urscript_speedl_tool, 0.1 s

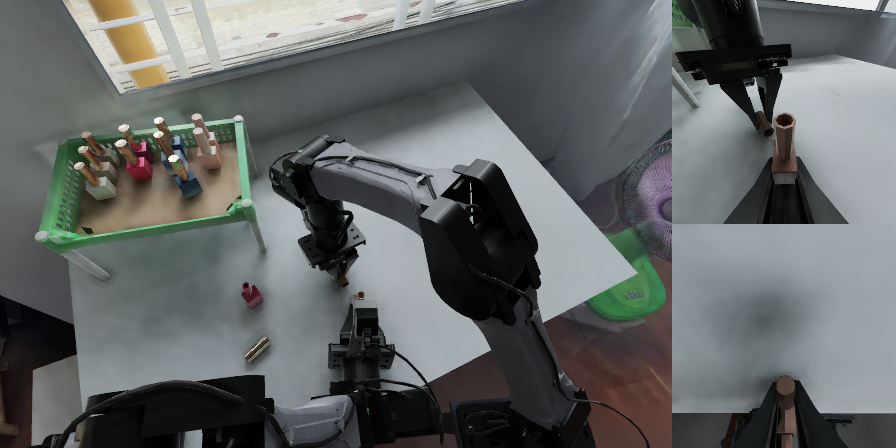R 20 607 238, 15 95 -28, 89 0 46, 17. L 56 600 161, 1 28 96, 100 0 0, 21. Camera 622, 2 87 49, 100 -3 0

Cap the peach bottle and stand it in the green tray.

speedl(in_tool([-0.014, -0.001, 0.010, 0.01, -0.07, -0.01]), a=5) # right
rq_move(255) # right
speedl(in_tool([0.000, 0.000, 0.000, 0.00, 0.00, 0.00]), a=5) # left
rq_move(255) # left
